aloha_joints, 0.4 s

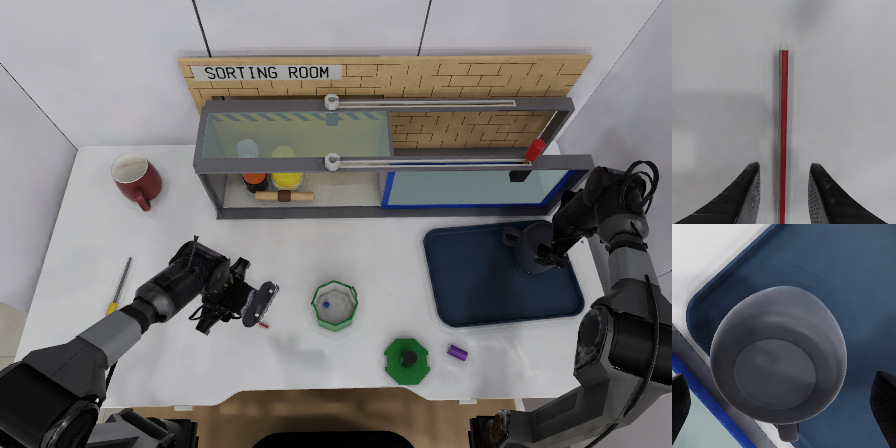R joints -17 102 -81 -2 68 104, 348 -426 115, 9 -6 -99, -84 52 -11, 99. L joints -27 86 -51 2 57 88, 229 192 65, 1 0 -100, -90 44 -1, 27. Camera 2 2 868, 45 -1 -89, 0 -100 1
[-0.471, 1.506, -0.883, 0.033, 0.990, 1.535, 0.27, -0.289, 1.780, -1.422, -0.026, 1.182, 1.819, 0.99]

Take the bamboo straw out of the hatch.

[-0.471, 1.506, -0.883, 0.033, 0.990, 1.535, 0.26, -0.116, 1.704, -1.311, 0.252, 1.034, 1.755, 1.00]
